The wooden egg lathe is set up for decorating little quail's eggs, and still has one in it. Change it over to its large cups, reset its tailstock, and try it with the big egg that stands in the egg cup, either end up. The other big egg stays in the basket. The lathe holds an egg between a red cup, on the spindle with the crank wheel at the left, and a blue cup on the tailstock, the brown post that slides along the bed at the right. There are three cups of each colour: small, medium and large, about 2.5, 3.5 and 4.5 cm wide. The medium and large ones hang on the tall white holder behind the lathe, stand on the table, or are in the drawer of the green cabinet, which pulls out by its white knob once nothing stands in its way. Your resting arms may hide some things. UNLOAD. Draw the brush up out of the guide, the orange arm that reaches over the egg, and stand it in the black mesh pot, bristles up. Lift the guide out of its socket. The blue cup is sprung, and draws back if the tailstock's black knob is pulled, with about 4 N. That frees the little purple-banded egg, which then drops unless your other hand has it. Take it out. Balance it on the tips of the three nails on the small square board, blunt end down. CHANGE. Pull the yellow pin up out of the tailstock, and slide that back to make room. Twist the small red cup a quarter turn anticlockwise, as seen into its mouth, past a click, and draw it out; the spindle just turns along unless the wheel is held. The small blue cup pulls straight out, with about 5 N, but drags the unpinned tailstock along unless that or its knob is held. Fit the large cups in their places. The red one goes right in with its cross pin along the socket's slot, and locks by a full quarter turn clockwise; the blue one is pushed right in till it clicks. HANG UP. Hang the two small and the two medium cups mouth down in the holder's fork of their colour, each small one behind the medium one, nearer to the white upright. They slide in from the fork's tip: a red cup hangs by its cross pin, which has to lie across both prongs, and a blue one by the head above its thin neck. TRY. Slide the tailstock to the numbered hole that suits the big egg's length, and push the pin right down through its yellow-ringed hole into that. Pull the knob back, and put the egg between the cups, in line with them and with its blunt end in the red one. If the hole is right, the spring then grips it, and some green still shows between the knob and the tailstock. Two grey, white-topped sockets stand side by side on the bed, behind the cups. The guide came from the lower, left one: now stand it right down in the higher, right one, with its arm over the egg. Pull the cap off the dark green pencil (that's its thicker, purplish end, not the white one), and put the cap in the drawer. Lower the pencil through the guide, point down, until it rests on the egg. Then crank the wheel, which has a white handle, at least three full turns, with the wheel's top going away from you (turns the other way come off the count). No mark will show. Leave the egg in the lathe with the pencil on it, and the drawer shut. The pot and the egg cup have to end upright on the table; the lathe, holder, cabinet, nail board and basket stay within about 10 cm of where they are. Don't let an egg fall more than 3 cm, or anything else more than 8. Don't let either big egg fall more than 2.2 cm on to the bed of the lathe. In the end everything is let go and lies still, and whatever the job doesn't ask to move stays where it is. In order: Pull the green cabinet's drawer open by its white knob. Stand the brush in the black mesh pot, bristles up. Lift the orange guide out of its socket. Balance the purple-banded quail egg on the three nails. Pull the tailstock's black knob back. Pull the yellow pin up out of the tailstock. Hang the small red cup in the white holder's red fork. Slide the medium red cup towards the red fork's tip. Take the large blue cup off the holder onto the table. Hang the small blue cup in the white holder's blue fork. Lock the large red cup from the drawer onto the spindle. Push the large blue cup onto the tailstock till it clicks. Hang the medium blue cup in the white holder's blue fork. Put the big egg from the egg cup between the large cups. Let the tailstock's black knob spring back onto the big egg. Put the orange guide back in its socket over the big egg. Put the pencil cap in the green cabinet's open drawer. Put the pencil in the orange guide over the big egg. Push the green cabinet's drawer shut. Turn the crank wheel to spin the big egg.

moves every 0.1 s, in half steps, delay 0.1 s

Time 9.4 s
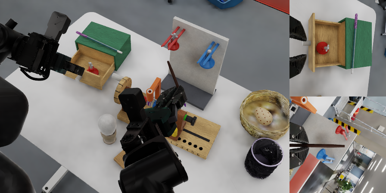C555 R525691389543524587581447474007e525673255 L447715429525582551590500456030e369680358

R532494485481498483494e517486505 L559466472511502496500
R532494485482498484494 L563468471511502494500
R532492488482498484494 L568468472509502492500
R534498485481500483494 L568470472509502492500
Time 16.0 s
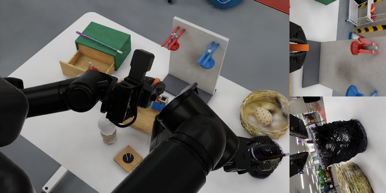C555 R590715354591534524488467594029e524624318 L509711412538560571587502451014e400677364

R444446485 L512416511505500491490e507480525
R446440492502500504516 L518416513506510490490
R500500500500500500516 L500500500500500500490
R500500500500500500513 L500500500500500500490
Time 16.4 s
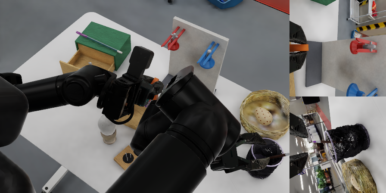C555 R583708353590536524488466593040e523617319 L509711412538560570587503451014e399677366

R493498486497500500506 L501480496
R489488504 L503482500
L507484504
L509484505
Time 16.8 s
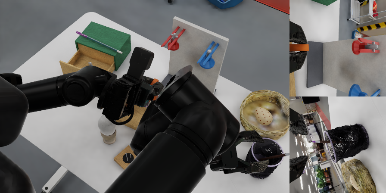C555 R581708351590536524488467594045e523617319 L508711412538562569586504449014e399677366

L509484505
L509484502
L509484502
L509484502
R504500504501502499484 L507484501
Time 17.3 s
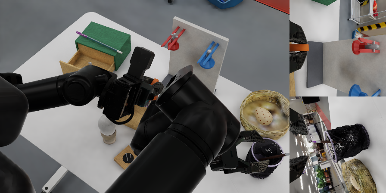C555 R582707351590536523489467594044e522617319 L508711412538562569586504449014e400676366

R510502506500502497484 L506484502
R492484503500500500504 L506486502
R472464502502498504511 L506486502
R465460506505496512511 L506488502
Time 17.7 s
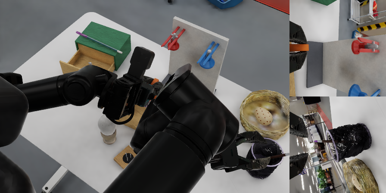C555 R580704351590536523489467594041e523613319 L508711412538562569586504449014e400676366

R467468511507494519505 L504490501
R469488510509492526500e509416481 L504494501
R471498517510490531500e511418472 L500502500
R478502516509490532500
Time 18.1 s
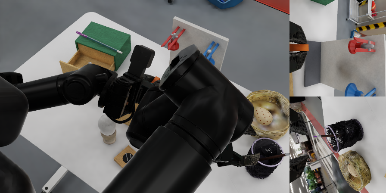C555 R573702354581550531491459591045e525600315 L509709412539561569586503449014e400676366

R478506516511492533500
R480506514509492532500
R478508513509490532500e543460434
R479508511511490533500e546468426
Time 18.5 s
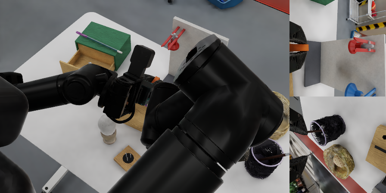C555 R567704359564565541494451587046e530588306 L509709412539561569586503449014e400676366

R478512510509494535500
R480508514508492534500
R480508514511492533500
R484510510511492533500e541502427
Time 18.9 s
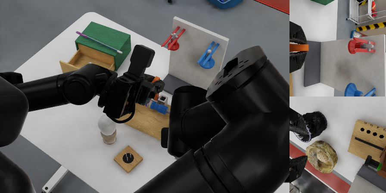C555 R561706362542576549502445583046e537584292 L509709412539561569586503449014e400676366

R484512512509492532500e542514425
R484510512511494533500
R482510514509494535500
R485510514509492535500
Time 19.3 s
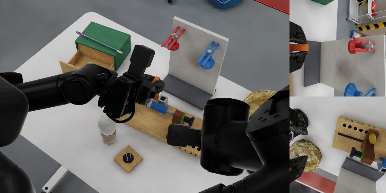C555 R555709366519580557512441580046e544587279 L509709412539561569586503449014e400676366

R485512514509492532500e533550441
R484518510509492532500e532560446
R478516516509494535500
R481514515509494535500
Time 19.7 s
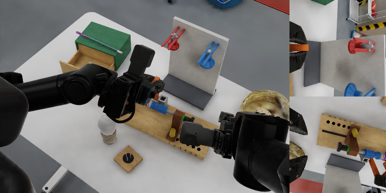C555 R550711369495577563521439577046e549596271 L509709412539561569586503449014e400676366

R481514515511492533500
R484518512509492532500
R481520513508492534500
R481522515508492531500
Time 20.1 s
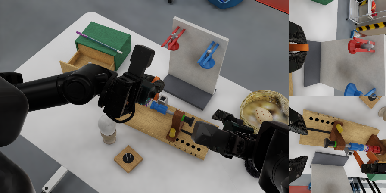C555 R544712373470567568532440573046e551608272 L509709412539561569586503449014e400676366

R482524514506492527500
R486518509502496515500e498552514
R492516509502498510500e498538509
R488510511502498510500
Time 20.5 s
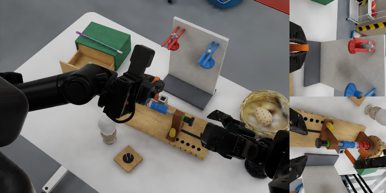C555 R542714376461561569537441572046e551617275 L509709412539561569586503449014e400676366

R489516509499498507500
R486514509500496506500
R490510505
R492512503
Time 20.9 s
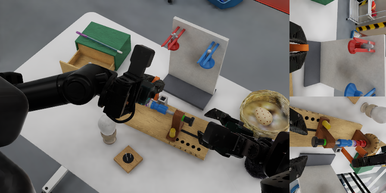C555 R540716378458558569538442572046e550621277 L509709412539561569586503449014e400676366

R489512506
R489512509
R493508505
R496504502
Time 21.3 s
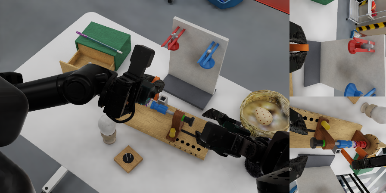C555 R539717379458559569538442572046e550622278 L509709412539561569586503449014e400676366

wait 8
L500500500499498499490
L500500500498494496490
L500500500498492496490
L499502499497492497490
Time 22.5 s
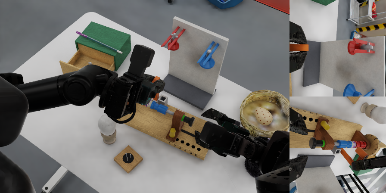C555 R539718379457559569538443572046e550622279 L509708412538560570588501452014e401677365

L499506499497496497490
L499508499
L499508499
L499508499
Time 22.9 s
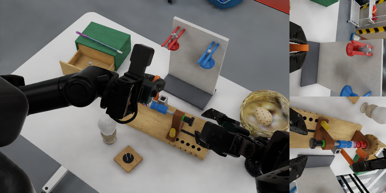C555 R539718379457559569538443572046e550622279 L509708413538560571588500453014e401677365

L499508499
L499508499
L499508499
L497508497
L497508497
L496506499
L496500499
L496492499
L496488499
L497486500
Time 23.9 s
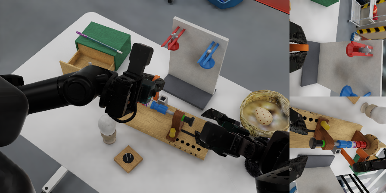C555 R539718379457559569538443572046e550622279 L509707412538561570588499453014e401677365

L499486501
L499486501
L499484501
L499490501
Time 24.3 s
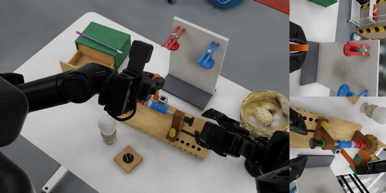C555 R539718379457559569538443572046e550622279 L509705412538561570588499453014e401676365

L497494503
L496500504e501494508
L496500504
L493502507
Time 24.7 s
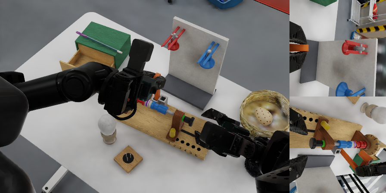C555 R539718379457559569538443572046e550622279 L510704412539561570588499452014e401676366

L493502507
L495502506
L495502506
L497500503
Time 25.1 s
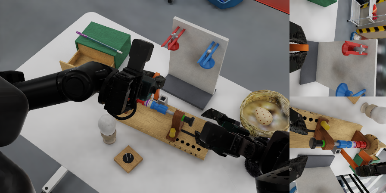C555 R539718379457559569538443572046e550622279 L509704412538561570588499453014e401676366

hold
hold
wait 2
L499490499
L499480499
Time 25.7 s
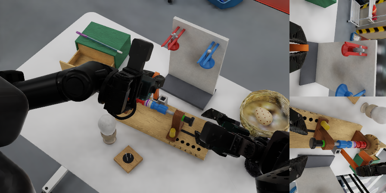C555 R539718379457559569538443572046e550622279 L508704412537561570588500453014e401675367

L503470500501508499490
L506468500501516499490
L504478501501526499490
L506488500501534499490
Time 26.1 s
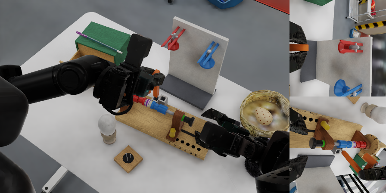C555 R539718379457559569538443572046e550622279 L510699411546561565582499443014e398673371

L502494504501536501490
L503494503500536500490
L503492503501536499490
L501494501503536500490
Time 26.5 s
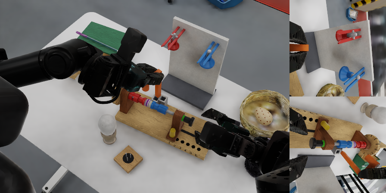C555 R539718379457559569538443572046e550622279 L511699411563561549562499421014e389667379

L503494500503538500490
L504496498501538501490
L503496503501536501490
L503498503501536501490
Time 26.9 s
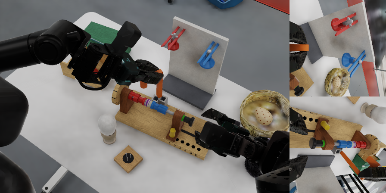C555 R539718379457559569538443572046e550622279 L512699410573560532540499409014e383660384

L502500504503534500490
L501500501503536500490
L501500501501536501490
L503500505501534501490
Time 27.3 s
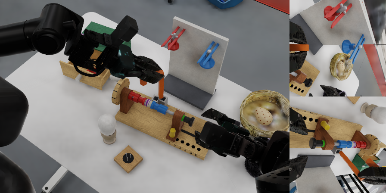C555 R539718379457559569538443572046e550622279 L513699409579560511515499401014e381653389

L504500504501536501490
L503502503501536501490
L503500505501536501490
L502500504501536501490
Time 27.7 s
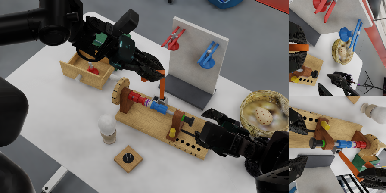C555 R539718379457559569538443572046e550622279 L514698408579560487484499401014e384648392

L506500502500534500490e530490505
L506502500500536500490e538494502
L507504498500534500490
L506504502501532501490
